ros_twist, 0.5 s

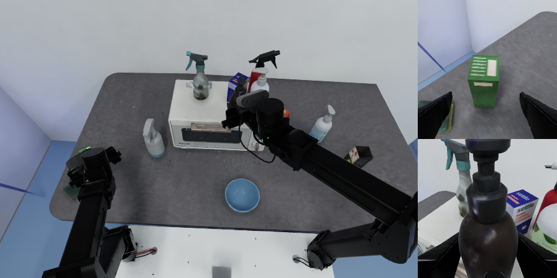R 379 -35 304, 87 40 -29, 42 -91 0, 55. L 260 447 124, 63 58 -53, 68 -73 0, 79. Camera -125 41 845, 56 1 -83, 3 -100 1

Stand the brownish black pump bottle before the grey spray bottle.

right_twist: {linear: {x: 0.056, y: 0.112, z: 0.009}, angular: {x: 0.00, y: 0.00, z: 0.15}}
right_gripper: {position: 0.014}
left_twist: {linear: {x: 0.000, y: 0.000, z: 0.000}, angular: {x: 0.00, y: 0.00, z: 0.00}}
left_gripper: {position: 0.080}
